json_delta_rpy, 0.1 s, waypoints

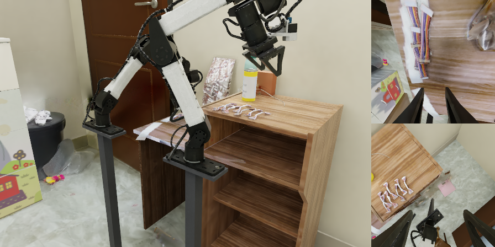R 135 -416 394, 37 -31 -88, -64 -77 0, 94. L 451 199 73, 3 13 -99, -2 -99 -13, 38. Camera -644 -741 523, 73 59 -35, 63 -77 0

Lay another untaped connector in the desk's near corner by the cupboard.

{"right": {"position": {"x": 0.3, "y": 0.0, "z": 0.4}, "rotation": {"roll": 0.0, "pitch": -0.1, "yaw": 0.9}}, "left": {"position": {"x": 15.4, "y": 21.3, "z": -1.0}, "rotation": {"roll": 7.1, "pitch": 2.8, "yaw": 11.2}, "grip": 0.40}}
